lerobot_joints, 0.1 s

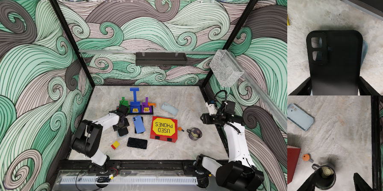R joints -20 65 59 -55 -12 -20, 266 -366 191, 52 3 -85, 6 -100 0, 59. L joints -20 92 48 -37 -9 -44, 277 229 27, 20 9 -98, 41 -91 1, 74. Camera -120 60 894, 64 0 -77, 0 -100 1
{"right_j1.pos": -20.0, "right_j2.pos": 64.6, "right_j3.pos": 58.6, "right_j4.pos": -55.1, "right_j5.pos": -11.8, "right_j6.pos": -20.3, "right_grip.pos": 64, "left_j1.pos": -19.9, "left_j2.pos": 92.0, "left_j3.pos": 48.1, "left_j4.pos": -37.1, "left_j5.pos": -8.6, "left_j6.pos": -43.9, "left_grip.pos": 79}

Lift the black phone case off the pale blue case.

{"right_j1.pos": -20.0, "right_j2.pos": 64.6, "right_j3.pos": 58.6, "right_j4.pos": -55.1, "right_j5.pos": -11.8, "right_j6.pos": -20.3, "right_grip.pos": 65, "left_j1.pos": -16.0, "left_j2.pos": 85.1, "left_j3.pos": 52.0, "left_j4.pos": -52.3, "left_j5.pos": -8.8, "left_j6.pos": -46.0, "left_grip.pos": 35}
